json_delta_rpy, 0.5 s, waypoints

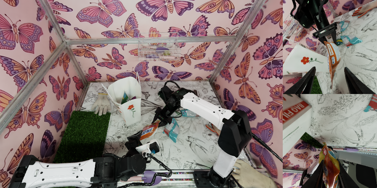R 247 -4 158, -30 55 -78, -55 -76 -34, 31. L 151 61 212, 81 -45 -37, -58 -50 -65, 69. Camera -52 69 798, 64 0 -77, -1 -100 -1

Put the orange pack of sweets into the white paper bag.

{"right": {"position": {"x": 0.1, "y": 0.1, "z": 0.1}, "grip": 0.28}, "left": {"position": {"x": 17.2, "y": -22.4, "z": -8.2}, "rotation": {"roll": -0.9, "pitch": 0.9, "yaw": -2.5}, "grip": 0.72}}
